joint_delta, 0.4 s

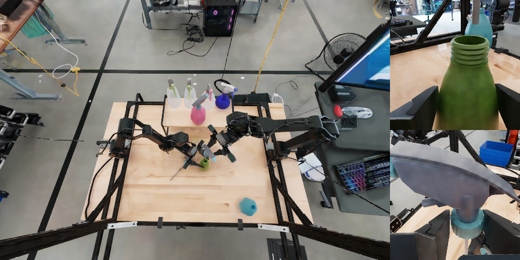R joints -2 79 62 -8 -31 -11, -67 -41 286, -47 79 -38, 86 50 -3, 28. L joints 5 123 49 61 36 8, -67 -39 97, -53 -83 -17, -84 54 -1, 48. Camera -253 8 928, 42 1 -91, 1 -100 0

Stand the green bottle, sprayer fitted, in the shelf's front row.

R499503484512502494472 L500501500501500500456
